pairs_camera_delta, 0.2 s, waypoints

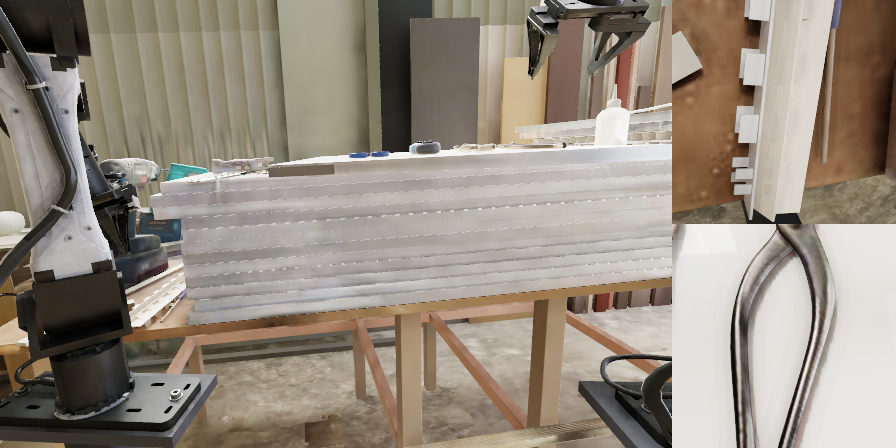R 327 -224 515, 3 64 77, 100 -5 1, 82. L -343 40 568, 30 90 31, 95 -32 2, 13. Camera 253, -5 -98 -20

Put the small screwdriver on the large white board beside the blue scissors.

R: position x=-2 y=+2 z=+3 rotation rx=-0.6 ry=-0.8 rz=+0.1 grip=+1 | L: position x=+0 y=+0 z=+0 rotation rx=+0.0 ry=+0.0 rz=+0.0 grip=+1
